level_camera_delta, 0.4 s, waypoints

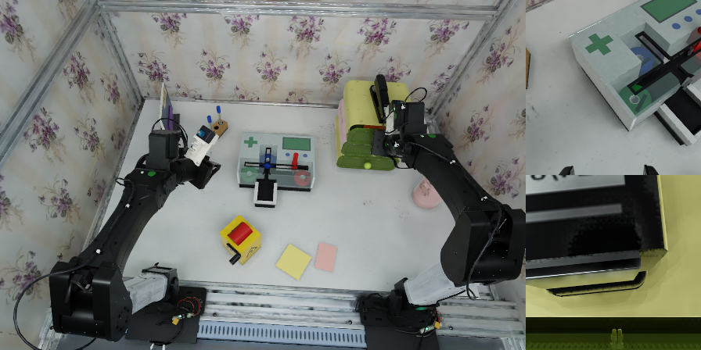R 351 704 568, 5 76 65, 100 1 -8, 45. L -135 694 487, 49 61 62, 78 0 -62, 40. Camera 885, 0 84 54, 100 -1 0

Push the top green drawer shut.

R502486518508500498501 L500500500500500500499
